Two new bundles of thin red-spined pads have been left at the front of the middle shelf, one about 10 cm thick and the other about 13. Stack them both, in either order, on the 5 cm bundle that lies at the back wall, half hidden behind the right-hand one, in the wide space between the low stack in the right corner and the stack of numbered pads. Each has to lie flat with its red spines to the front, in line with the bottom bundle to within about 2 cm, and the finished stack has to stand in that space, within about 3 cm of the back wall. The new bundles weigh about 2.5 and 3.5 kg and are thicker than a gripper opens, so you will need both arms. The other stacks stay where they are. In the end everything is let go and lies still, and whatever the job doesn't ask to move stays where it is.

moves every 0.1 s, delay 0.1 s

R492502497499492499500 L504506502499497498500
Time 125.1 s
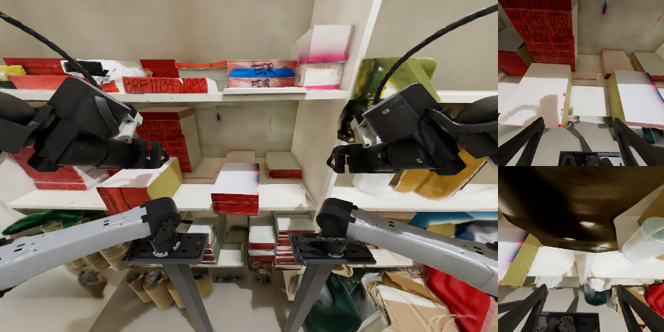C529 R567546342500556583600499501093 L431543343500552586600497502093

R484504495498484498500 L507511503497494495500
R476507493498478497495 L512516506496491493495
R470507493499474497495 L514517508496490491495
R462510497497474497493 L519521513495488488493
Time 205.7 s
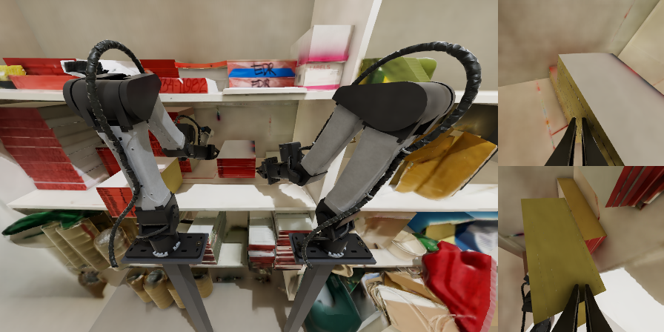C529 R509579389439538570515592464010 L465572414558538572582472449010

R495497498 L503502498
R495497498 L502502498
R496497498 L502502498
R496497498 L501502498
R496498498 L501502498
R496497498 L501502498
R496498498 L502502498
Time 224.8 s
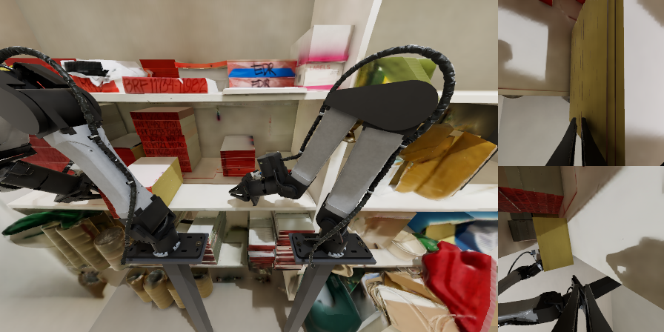C529 R483585356414543528541590487010 L382582346533581549591459506009

L578481479486503473500
L578481480487503473500
L578481481487503473500
L580481482488503472500
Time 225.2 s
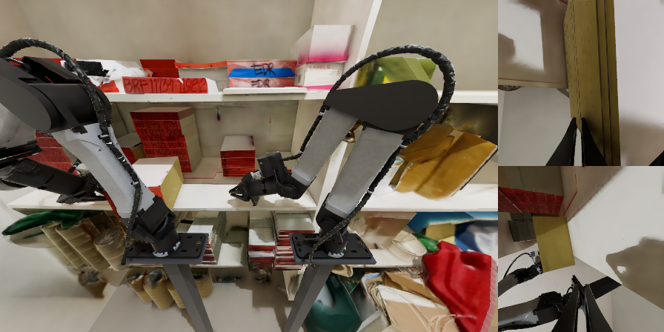C529 R483585356414543528541590487010 L387581343532583545592461507009

L580481483488503472500
L581481484489503472500
L581481485489503472500
L582481486490504472500
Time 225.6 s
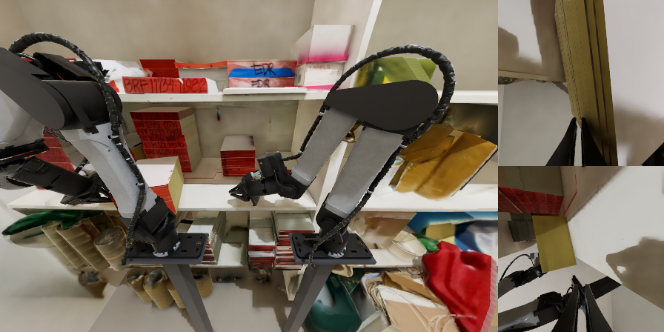C529 R483585356414543528541590487010 L393581340531586541592462509009

L582480488490504472500
L583480489491504471500
L584480490492504471500
L585480492493504471500
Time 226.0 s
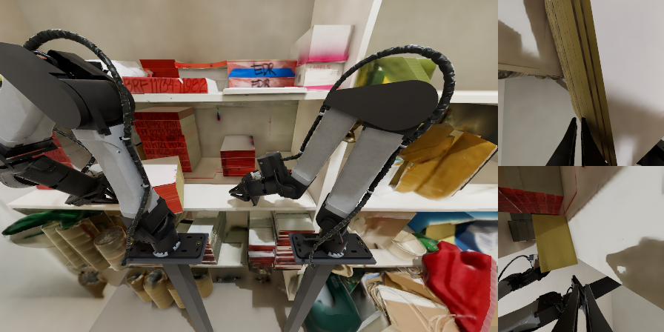C529 R483585356414543528541590487010 L398580338530588538593464510008

L585480493493505471500
L585480494494505470500
L585480496495504469500
L500500500500500500500
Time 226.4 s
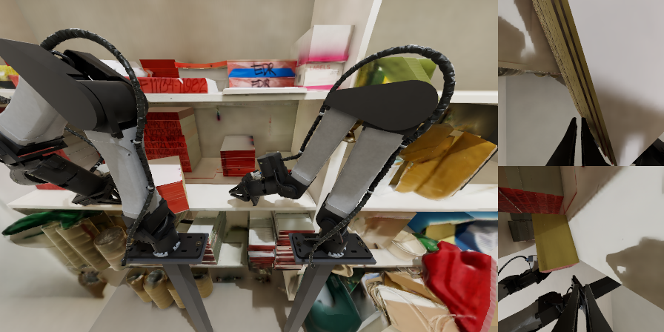C529 R483585356414543528541590487010 L403581337530589535593465509009

L500500500500500500500
L501500500500500497500
L502498501
L502496501
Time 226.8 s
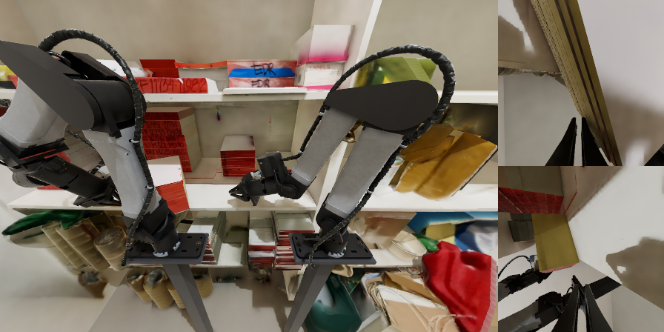C529 R483585356414543528541590487010 L403582337530589534593465508009

L502496501
L495495504502501500500
L489495507504502501500
L490495513506502502500
L492496518507502504500
L517492515505502495500
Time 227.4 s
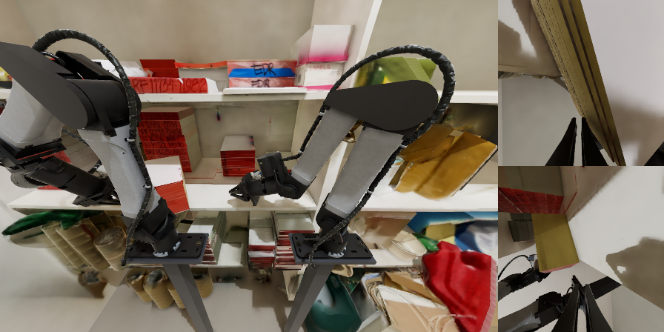C529 R483585356414543528541590487010 L402581339532587537593463506009

L538488511503502485500
L549485507502501479500
L559482506502501475500
L562482505502502474500
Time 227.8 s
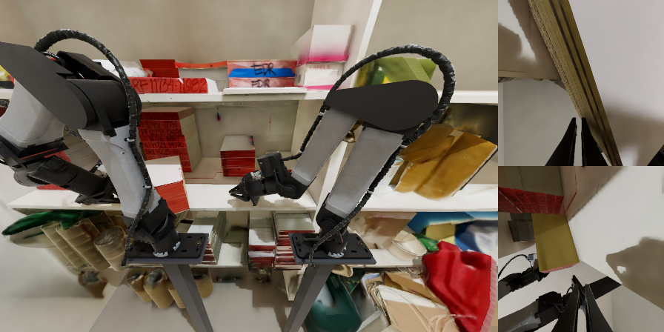C529 R483585356414543528541590487010 L402581340531587538593464505009

L565481504501503473500
L569481504501504472500
L572481504501504471500
L575480504502505471500
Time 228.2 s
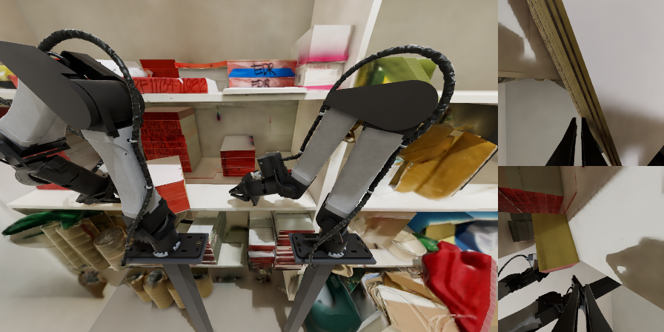C529 R483585356414543528541590487010 L403581340530588537594466504009

L575480504502505470500
L575479504502505470500
L575479504503505470500
L578479505503506469500
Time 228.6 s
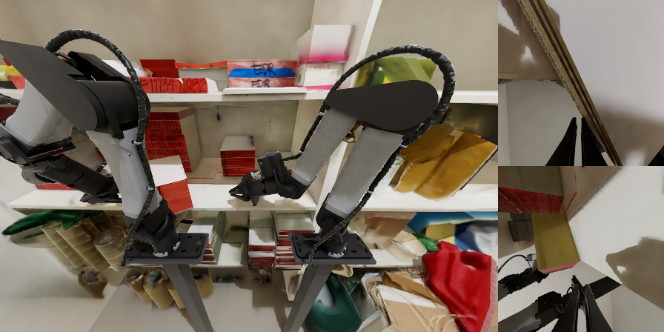C529 R483585356414543528541590487010 L405581340529589536595468501009

L580478506504506468500
L583478506504506466500
L587478507504506464500
L586477507504505464500
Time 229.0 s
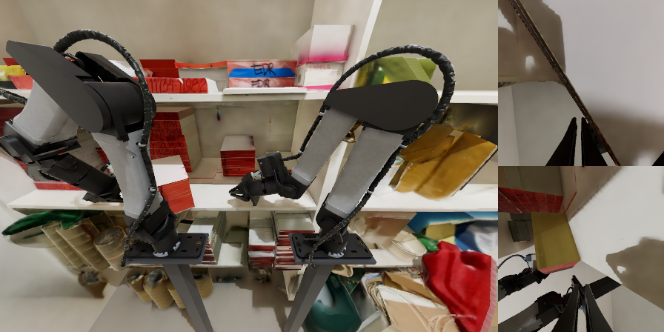C529 R483585356414543528541590487010 L408582341530589535595469496008

L582476506505504466500
L578476506505503467500
L575477506505503468500
L572477506505504469500
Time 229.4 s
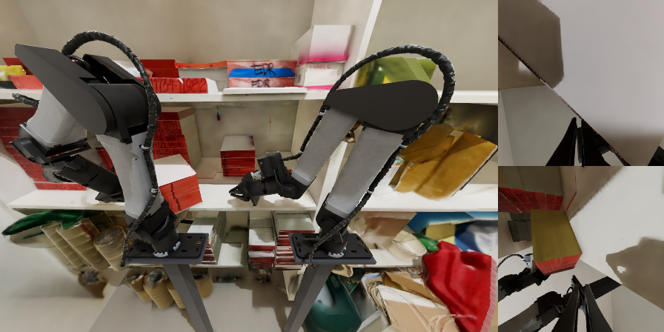C529 R483585356414543528541590487010 L415582342536586535593465492008

L570476507505503470500
L568476508506503471500
L565476508506502472500
L563476509507501473500
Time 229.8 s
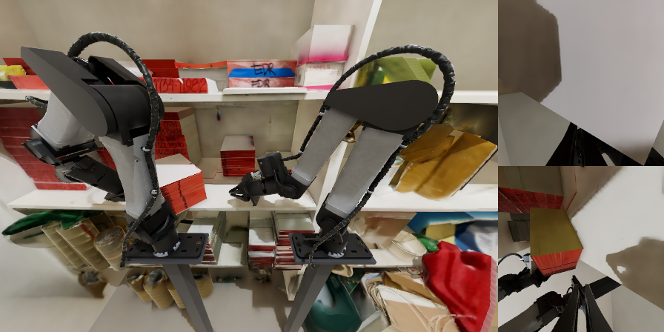C529 R483585356414543528541590487010 L420582343541585534591462486008

L561477510507501473500
L560477511508501473500
L557477511509500474500
L555477512509500474500
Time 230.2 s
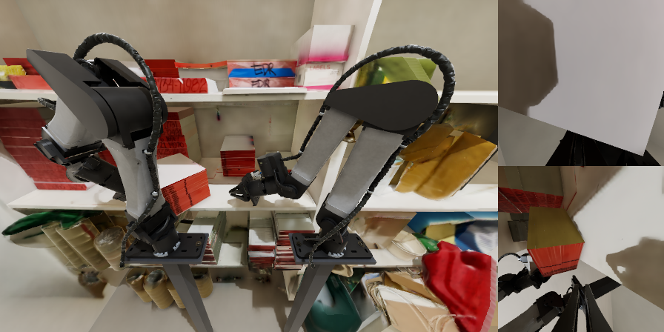C529 R483585356414543528541590487010 L425582344546582534589458482009

L553477513509500475500
L500500500500500500500
L500500500500500500500
hold
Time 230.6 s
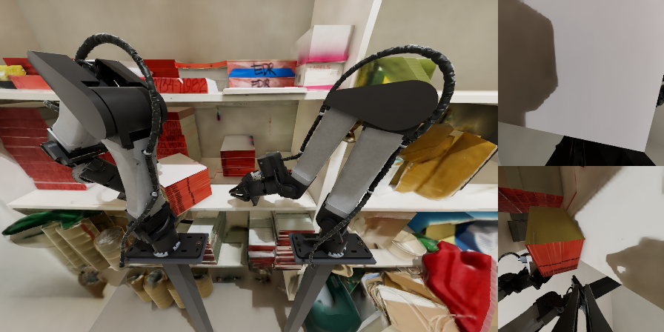C529 R483585356414543528541590487010 L426582344547581534588457481009

hold
L499498501
L499498501
L497497503504502503500
L496497505506504504500
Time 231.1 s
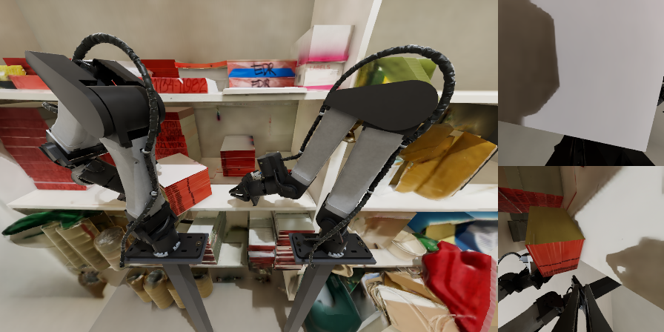C529 R483585356414543528541590487010 L427582344548581534588456481009

L508491508507502497500
L521485510508500490500
L526483511508498486500
L531480512509497483500
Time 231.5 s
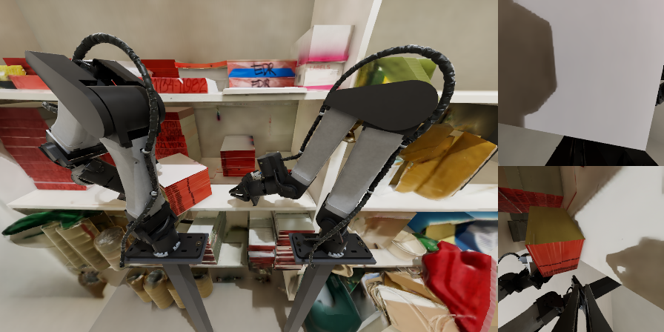C529 R483585356414543528541590487010 L427582344548581534588457478009

L532480514510497482500
L534480515511496482500
L536480517512496481500
L537480518513496480500
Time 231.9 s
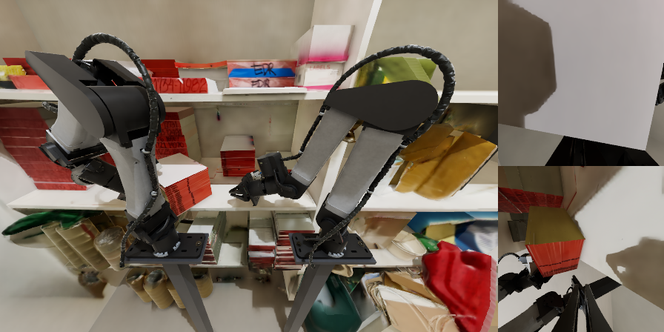C529 R483585356414543528541590487010 L427582344548581535588458477009

L539480519514496479500
L538481520514496478500
L538481521515496479500
L536481521515496479500
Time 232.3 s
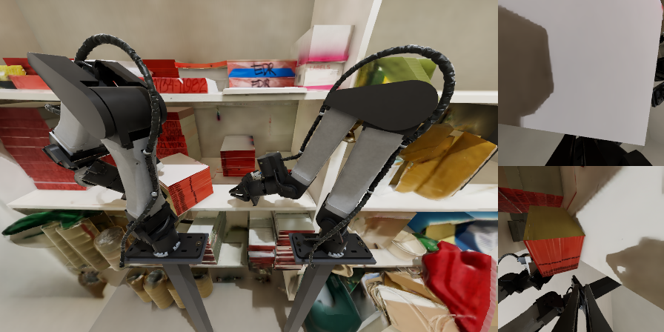C529 R483585356414543528541590487010 L430582346552577538586455475009

L534481521515495480500
L533481521515495481500
L531481521515495481500
L530481521515495482500
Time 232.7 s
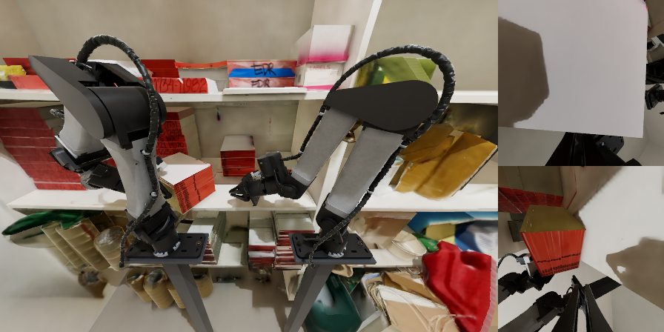C529 R483585356414543528541590487010 L433582347555573541583452473009

L528481521515495483500
L527481521515495483500
L525481522515495484500
L524482521515495484500
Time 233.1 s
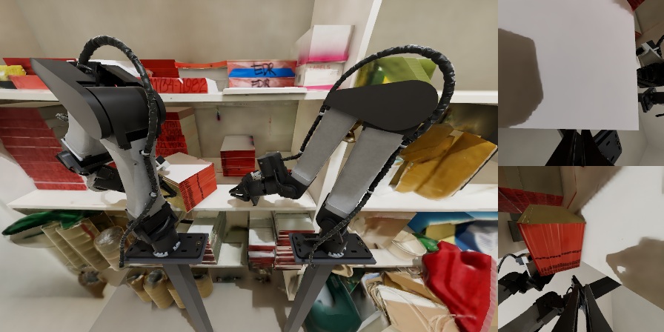C529 R483585356414543528541590487010 L437582349559568544581449471009

L523482522515495485500
L522482522515495485500
L520482522515495485500
L519483521515494486500
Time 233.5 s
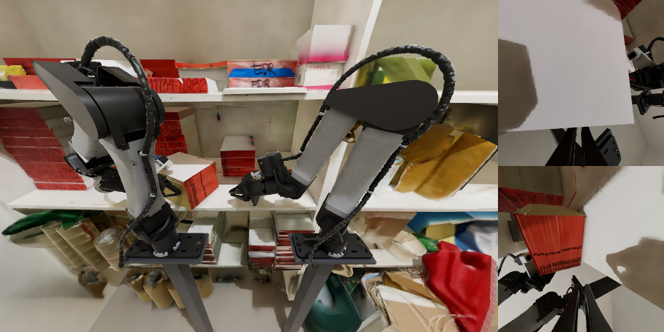C529 R483585356414543528541590487010 L440581351562563547578447467009

L517483521516494486500
L517484522516494487500
L500500500500500500500
L500500500500500500500
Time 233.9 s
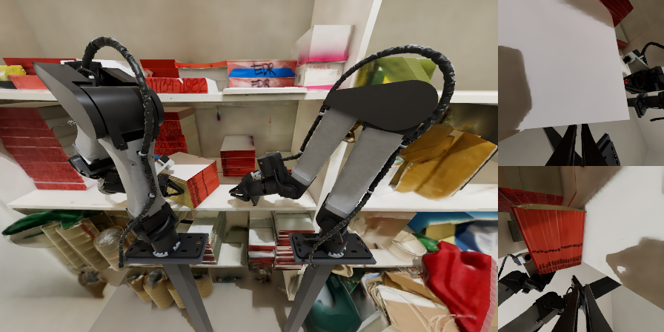C529 R483585356414543528541590487010 L442581352564559549577446466009

hold
hold
L484498501500501505500
L469497502500501509500
L457497503500502513500
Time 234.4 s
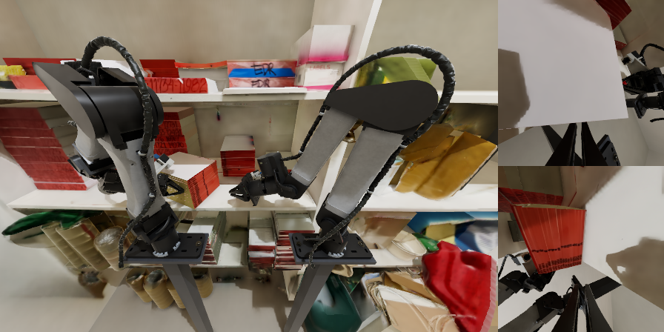C529 R483585356414543528541590487010 L436579353561561551579450466009

L469501499499503511500
L471502499500504510500
L468502500501503509500
L458501504502503511500
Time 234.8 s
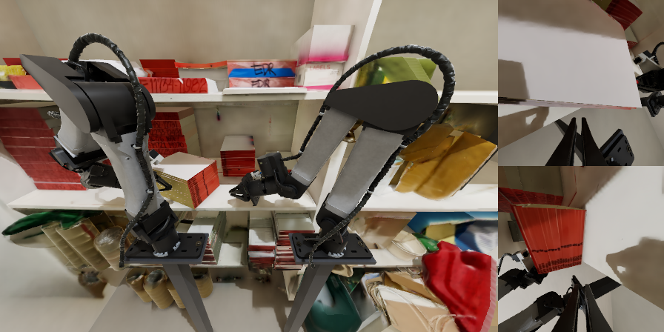C529 R483585356414543528541590487010 L427579355556564552583456465009

L469501502501503509500
L470502505503503509500
L467502508505503509500
L458501513507502509500
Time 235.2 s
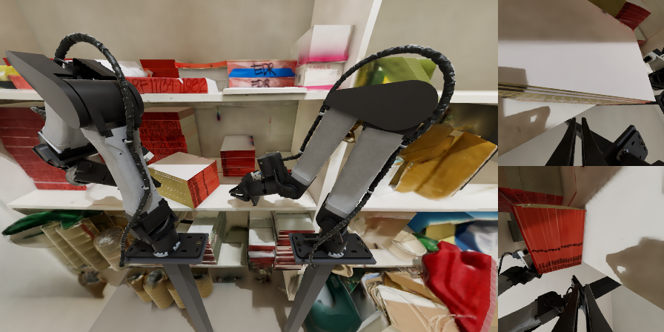C529 R483585356414543528541590487010 L415578358552566555585464462009

L467501511506502508500
L467500514509502508500
L466498517511502508500
L457497522514501508500
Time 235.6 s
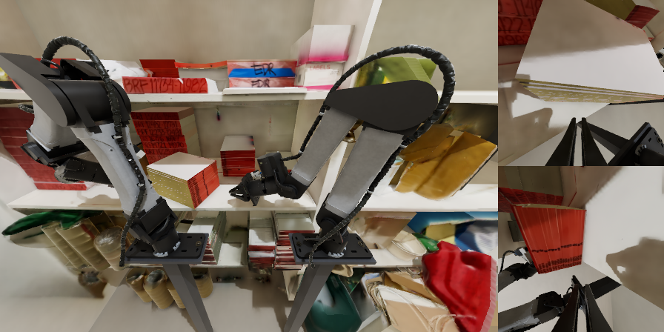C529 R483585356414543528541590487010 L406577361550565557586471458009

L468498517511500507500
L470497521513501506500
L470495525515502505500
L465495530518503504500
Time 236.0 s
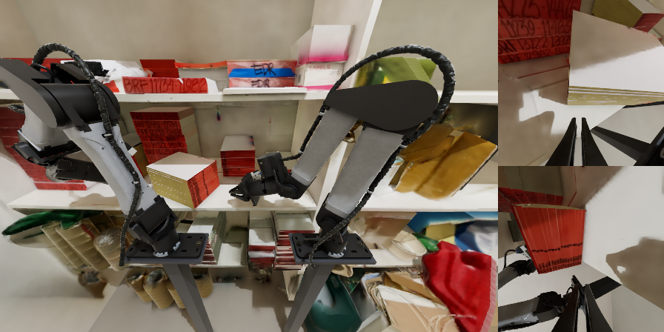C529 R483585356414543528541590487010 L396577367547561564587480455009

L477496534518504500500
L491495535517505496500
L501494533515506493500
L504494525511504494500
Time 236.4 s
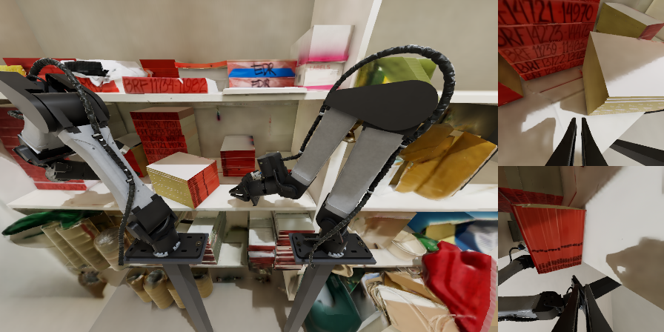C529 R483585356414543528541590487010 L390577376551549570585486449009

L508494519508503493500
L511495514505502492500
L512496514504503492500
L511498512503503492500
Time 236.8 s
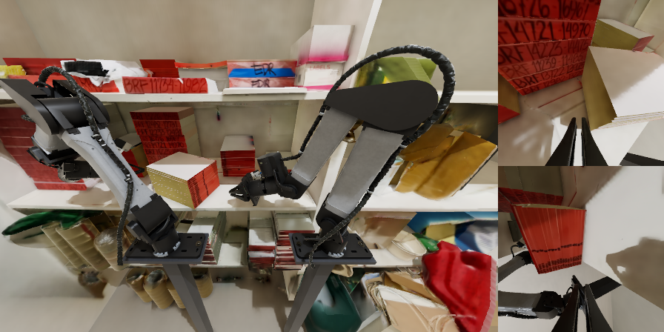C529 R483585356414543528541590487010 L392575381557541572582483445009

L510499511502502493500
L509499510502502493500
L509499510502502493500
L509499509502502494500
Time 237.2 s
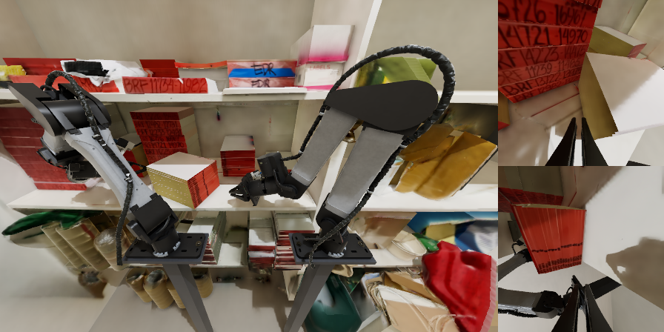C529 R483585356414543528541590487010 L394575383560537571580480443009

L507500507501502495500
L505499505501501497500
L503500504
L503501503
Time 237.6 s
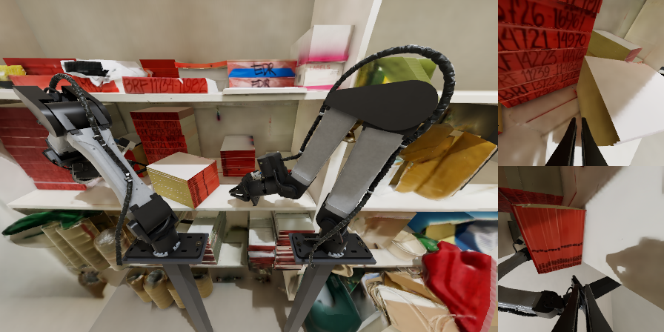C529 R483585356414543528541590487010 L395575384561535571579479443009

L503501503
L503501503
L503501502
L502501501
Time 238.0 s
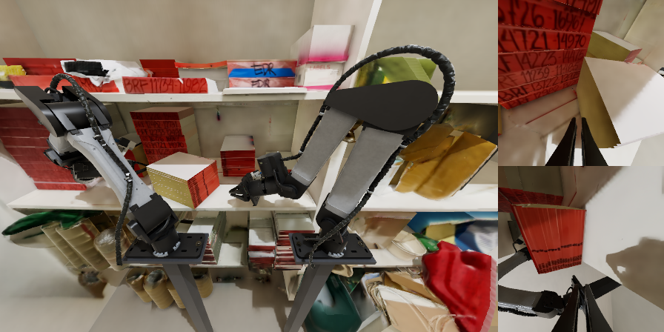C529 R483585356414543528541590487010 L396575385562534571578478442009

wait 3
L507501497
L513501494
L523502489495503496500
L528500487492506495500
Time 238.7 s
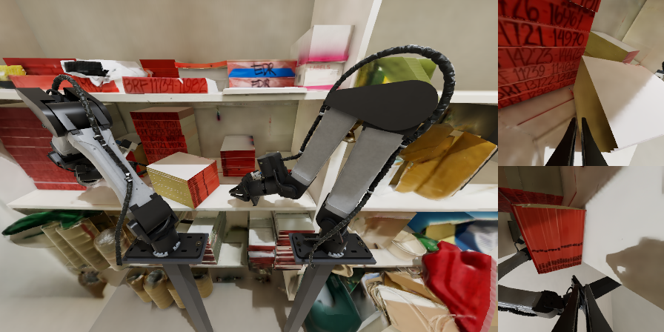C529 R483585356414543528541590487010 L399577383564532570577472443009

L528496486490507495500
L529495482487509494500
L531495480486509492500
L533495478484509490500
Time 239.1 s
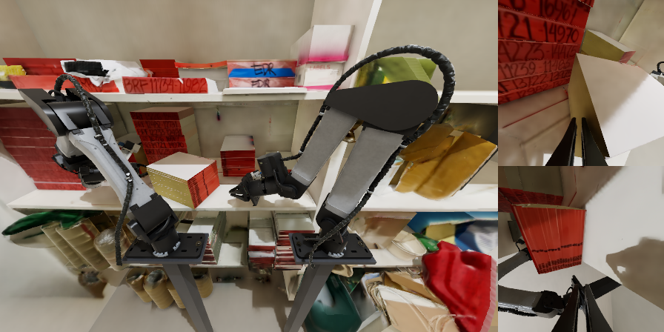C529 R483585356414543528541590487010 L401577383565532569576472442009

L535495478484508489500
L536495476483508488500
L537495475482508487500
L538494474482507486500
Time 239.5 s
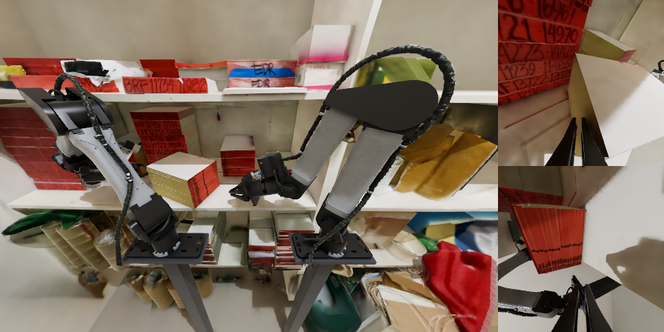C529 R483585356414543528541590487010 L401577383564532569576473441009

L539494473481507485500
L540494473481507484500
L541494473480507483500
L542494472479508483500
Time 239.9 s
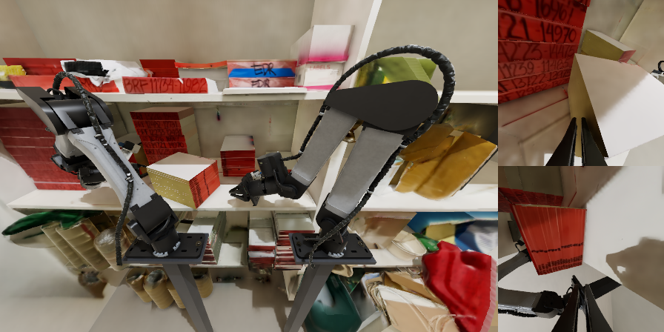C529 R483585356414543528541590487010 L402577381564532570577472443009

L543494472479508483500
L543494472479508483500
L544494471478509482500
L544494471478509482500
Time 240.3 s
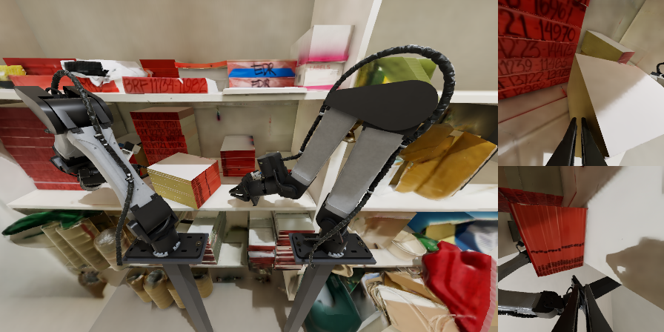C529 R483585356414543528541590487010 L403577380563531571578470444009

L545494471478509482500
L546493470478509482500
L546493470478510482500
L546493471478510482500
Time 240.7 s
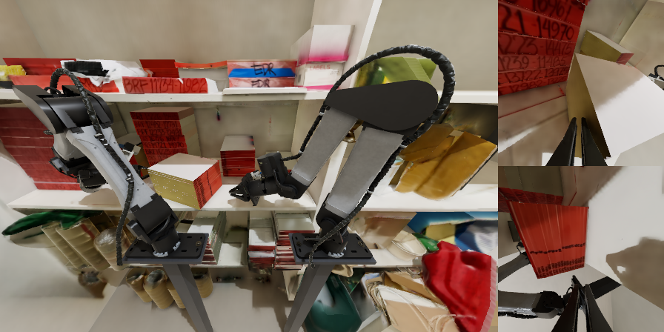C529 R483585356414543528541590487010 L405577379563531571577468446008

L546493471478510481500
L547493470478510481500
L548492470478510481500
L548492470478510481500
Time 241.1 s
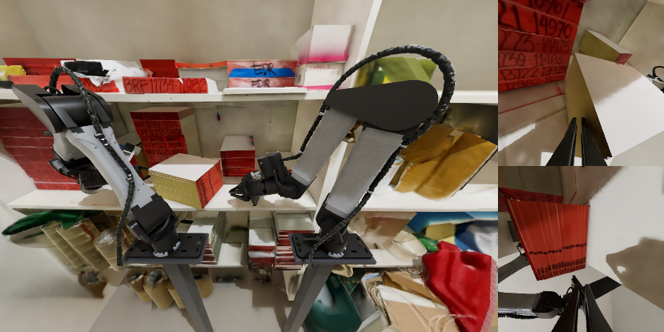C529 R483585356414543528541590487010 L406577377563531571577466447008

L548492470478510480500
L548492470478510480500
L547492471478510480500
L548491470478510481500
